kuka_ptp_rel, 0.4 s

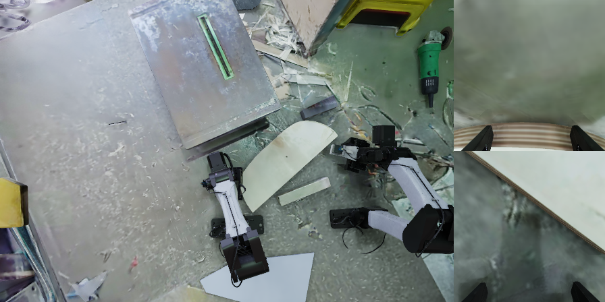R joints -6 85 42 -42 -19 -79, 245 -197 24, 12 33 -94, 96 -28 2, 77. L joints 14 79 36 -56 19 -70, 161 213 19, -8 -35 -93, 99 -10 -5, 72. Camera 192 263 1072, 10 -1 -100, -7 -100 0

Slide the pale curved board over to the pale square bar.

R: PTP_REL {A1 -1.69, A2 0.67, A3 0.64, A4 -0.86, A5 0.04, A6 -1.76}
R: GRIP(76.2)
L: PTP_REL {A1 -1.97, A2 -0.04, A3 -0.07, A4 0.67, A5 0.39, A6 -1.73}
L: GRIP(72.2)
